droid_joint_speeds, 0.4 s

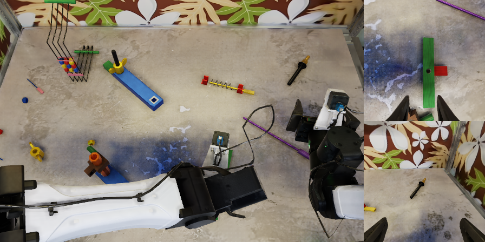R joints 3 85 10 64 16 0, 353 -326 122, 95 -22 -21, -21 -97 7, 93. L joints -74 105 73 -36 -23 -56, 181 -70 88, 46 -21 -86, -26 -96 9, 36. Camera -6 -5 720, 48 1 -88, 1 -100 -1

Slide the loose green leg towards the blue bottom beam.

[0.00, 0.00, 0.00, 0.00, 0.00, 0.00, 0.00, -0.09, 0.12, 0.01, 0.01, -0.02, -0.07, 0.62]
